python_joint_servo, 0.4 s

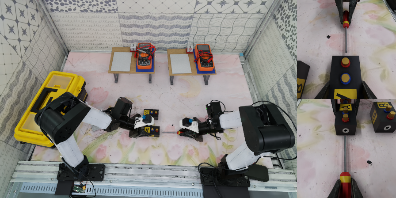R joints 8 92 24 -8 -53 -75, 195 -142 20, 2 81 -59, 100 -2 1, 16. L joints -36 100 30 19 42 41, 200 20 30, -3 -82 -57, -100 3 0, 44. Camera -143 -3 863, 53 3 -85, 3 -100 -2
right.servo_j([0.145, 1.605, 0.411, -0.141, -0.926, -1.308])
right.gripper.move(0.016)
left.servo_j([-0.632, 1.747, 0.522, 0.338, 0.728, 0.717])
left.gripper.move(0.044)

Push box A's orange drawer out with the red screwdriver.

right.servo_j([0.081, 1.492, 0.569, -0.493, -0.945, -1.405])
right.gripper.move(0.000)
left.servo_j([-0.631, 1.749, 0.507, 0.349, 0.725, 0.720])
left.gripper.move(0.066)
